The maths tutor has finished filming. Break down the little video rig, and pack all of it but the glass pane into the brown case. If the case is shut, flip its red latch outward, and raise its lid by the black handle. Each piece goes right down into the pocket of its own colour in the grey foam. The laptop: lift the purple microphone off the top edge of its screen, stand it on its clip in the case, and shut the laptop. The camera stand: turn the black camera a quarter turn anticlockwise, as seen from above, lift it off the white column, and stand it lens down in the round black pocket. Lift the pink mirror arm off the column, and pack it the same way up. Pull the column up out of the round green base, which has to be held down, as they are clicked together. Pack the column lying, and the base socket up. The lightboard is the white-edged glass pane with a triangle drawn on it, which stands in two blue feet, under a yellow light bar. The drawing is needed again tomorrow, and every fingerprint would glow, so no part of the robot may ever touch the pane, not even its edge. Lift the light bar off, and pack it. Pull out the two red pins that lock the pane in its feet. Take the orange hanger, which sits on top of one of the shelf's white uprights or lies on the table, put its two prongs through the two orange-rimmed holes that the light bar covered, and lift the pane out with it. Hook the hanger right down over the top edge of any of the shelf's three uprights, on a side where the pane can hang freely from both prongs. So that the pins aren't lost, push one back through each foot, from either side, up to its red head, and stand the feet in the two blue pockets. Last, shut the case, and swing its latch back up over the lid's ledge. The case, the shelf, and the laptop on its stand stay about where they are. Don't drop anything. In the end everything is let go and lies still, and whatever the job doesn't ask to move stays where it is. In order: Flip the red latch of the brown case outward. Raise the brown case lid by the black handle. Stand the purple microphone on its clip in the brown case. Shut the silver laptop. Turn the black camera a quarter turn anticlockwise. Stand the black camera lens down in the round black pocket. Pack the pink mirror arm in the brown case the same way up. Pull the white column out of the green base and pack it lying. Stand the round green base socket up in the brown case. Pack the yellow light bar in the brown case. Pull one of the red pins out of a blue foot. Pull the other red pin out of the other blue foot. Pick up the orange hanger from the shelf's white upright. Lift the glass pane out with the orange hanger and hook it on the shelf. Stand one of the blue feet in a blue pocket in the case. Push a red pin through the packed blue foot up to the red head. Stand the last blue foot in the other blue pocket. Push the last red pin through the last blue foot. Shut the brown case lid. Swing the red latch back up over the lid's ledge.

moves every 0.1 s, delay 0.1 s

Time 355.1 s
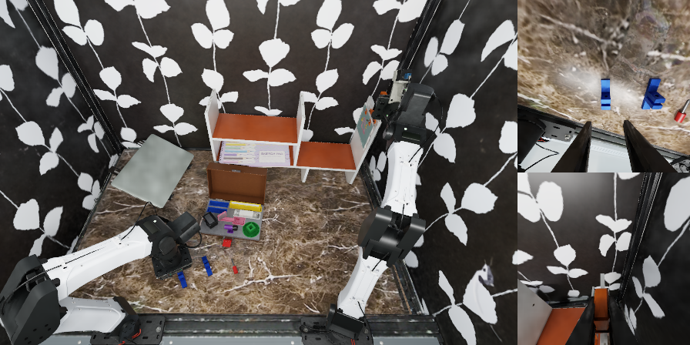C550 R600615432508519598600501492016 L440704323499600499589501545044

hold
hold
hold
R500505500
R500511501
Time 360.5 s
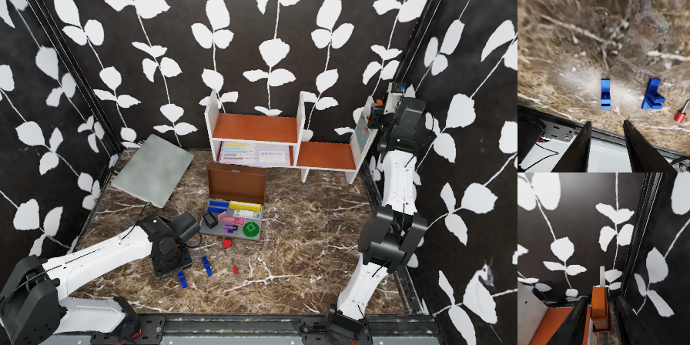C550 R600623432507516598600500493039 L440704323499600499589501545044

R500502500
hold
hold
hold
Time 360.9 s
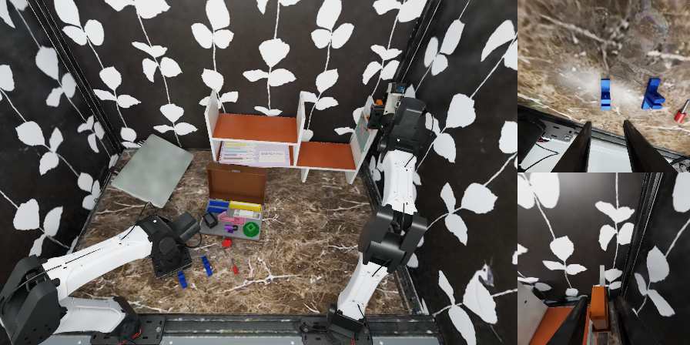C550 R600624432507517598600501493039 L440704323499600499589501545044

hold
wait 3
R499498492 L499510501500500499500
R499497485 L497519503499500498500
R498493473 L497526501
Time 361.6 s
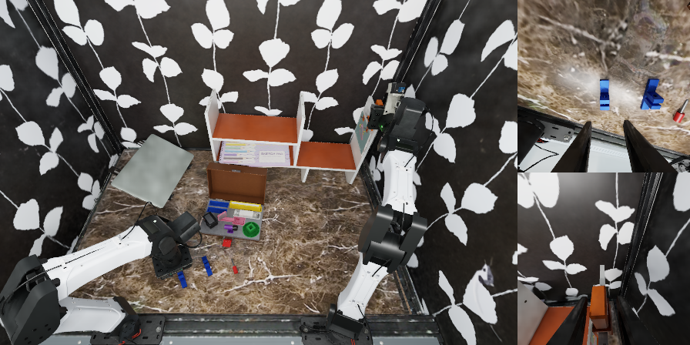C550 R600624432507518598600501493039 L440704324500600500589500545044

R496486463 L498527499
R494474460503500499500 L501524498
R493472469504500498500 L502517499
R493479474503499499500 L502512498
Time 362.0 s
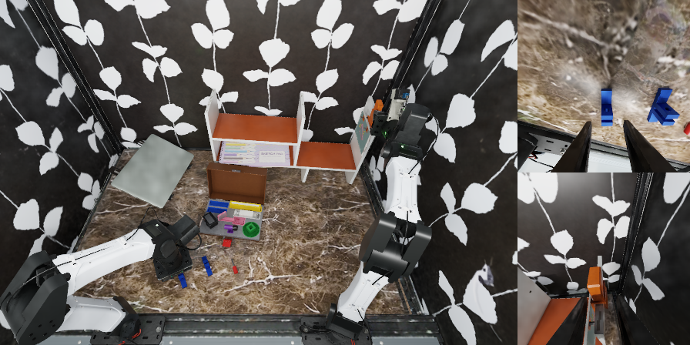C550 R601623424508519598600502491039 L439711325500600500589500545044

R494492478 L501510497
R496499479 L499509495
R496497480 L498510494497501500500
R495492481 L498509494497501500500
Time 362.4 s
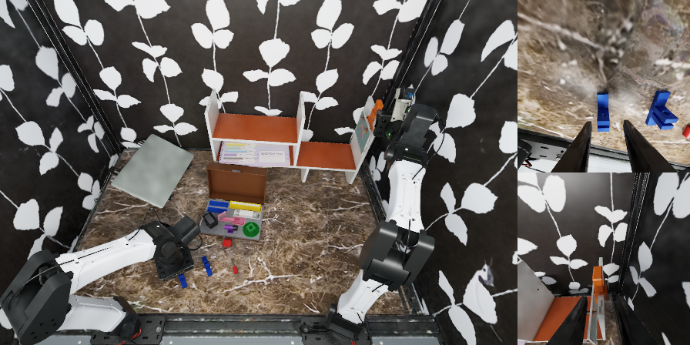C550 R600621419508518598600502492039 L440712326501600502589498545044

R494490481 L498509494497501500500
R495491482 L498509494497500500500
R495493482 L498509493496500500500
R495494483 L498508493496500500500
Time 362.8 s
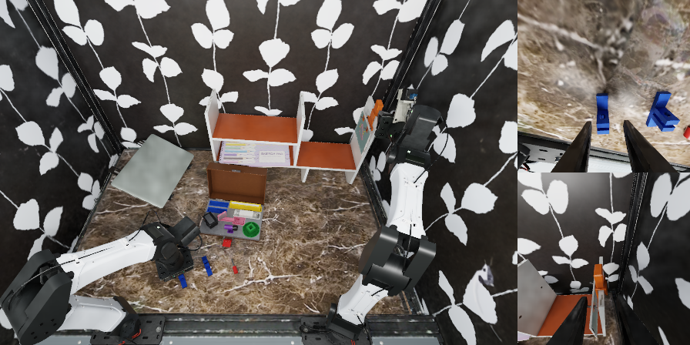C550 R600619416508518598600502492039 L440713326502600502589498545044

R495496486 L498508493496500500500
R495496489 L497507493496500500500
R496497490 L497507493496500501500
R497497491 L497505494497500501500
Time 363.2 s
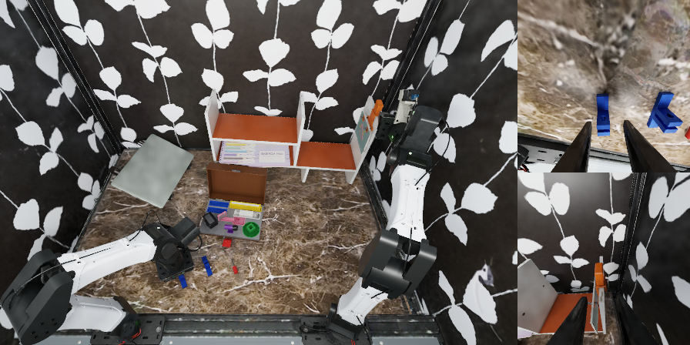C550 R599618415507518598600502492039 L439714325502600501589498545044

R497497491 L499503497
R496497491 L500501498
R496496492
R497496495
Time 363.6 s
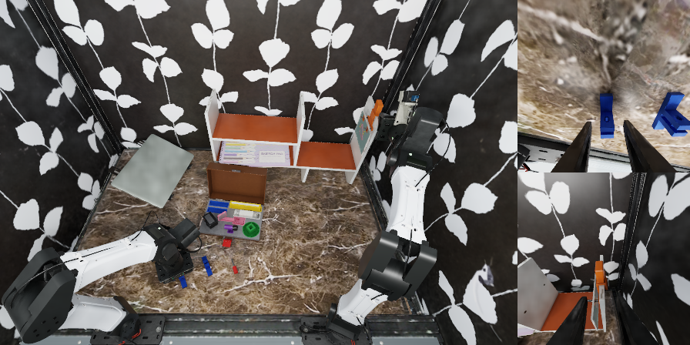C550 R599618413507518598600502492039 L439715324501600499589499545044

R499498498
hold
R501503501
R501502501
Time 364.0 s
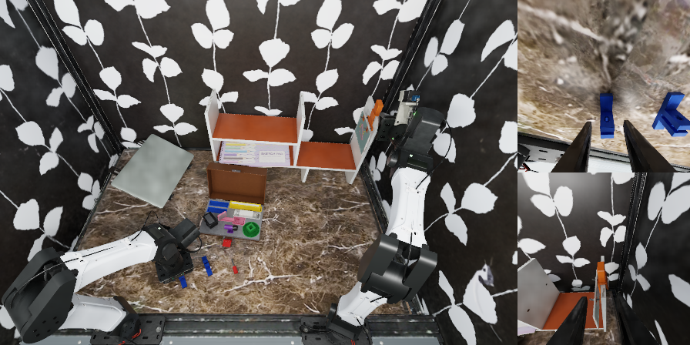C550 R598617412507517598600501493039 L439715324501600499589499545044

hold
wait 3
L499500500500500500460
L499500500500500500460
L500500500500500500470
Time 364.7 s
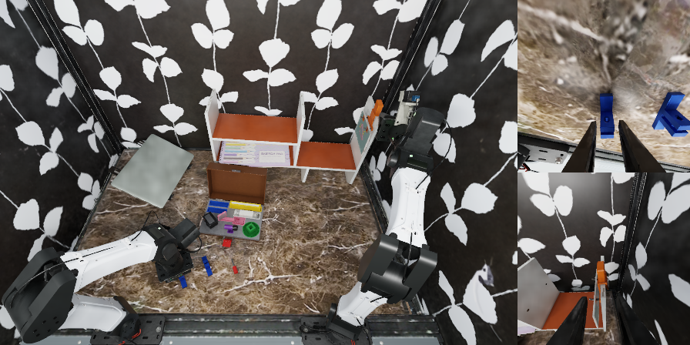C550 R598617412507517598600501492039 L439715324501600499589499545024

L500500500500501500485
L500500500500500500485
L500500500500500500485
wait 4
L497489500500507502490
L494478499500514504490
L492476501501521505490
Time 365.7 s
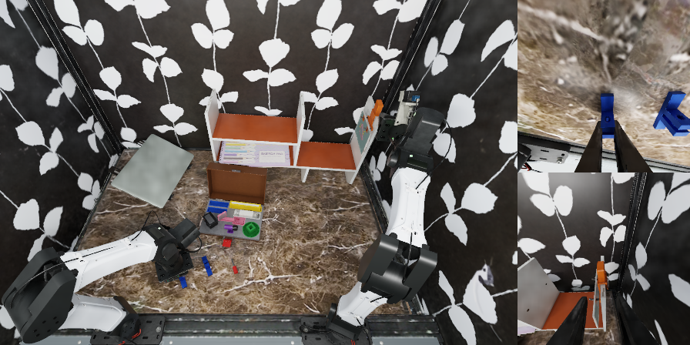C550 R598617412507517598600501492039 L439714324500600498590501543016

L492478505503525506490
L492482508504527507490
L493484510503529508490
L497482516504530508490
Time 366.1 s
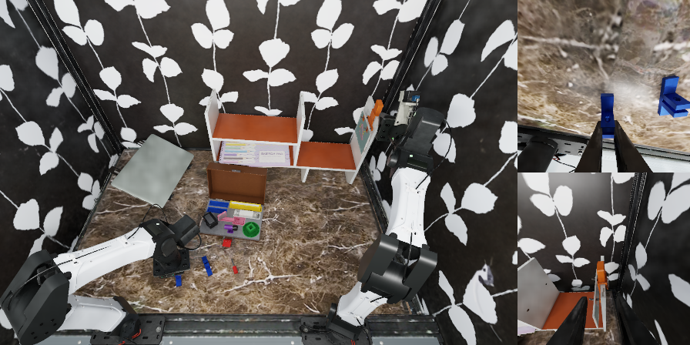C550 R598617412507517598600501492039 L437709324496600499597504522016

L500482521504530508490
L502481525503530508490
L503480527503530508490
L505479531503530508490
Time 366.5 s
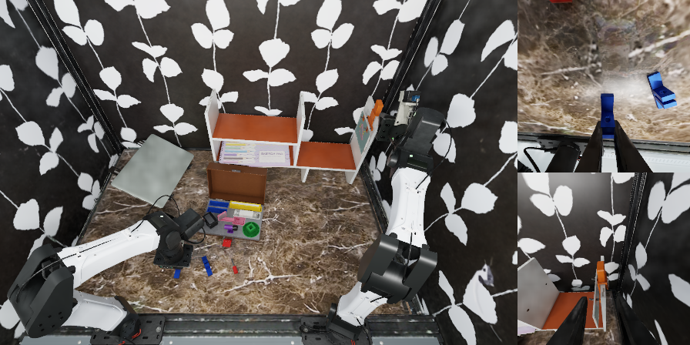C550 R598617412507517598600501492039 L438705330490599503599510494016

L506479533503530508490
L508479536503530508490
L508479538504530508490
L509479540504529508490
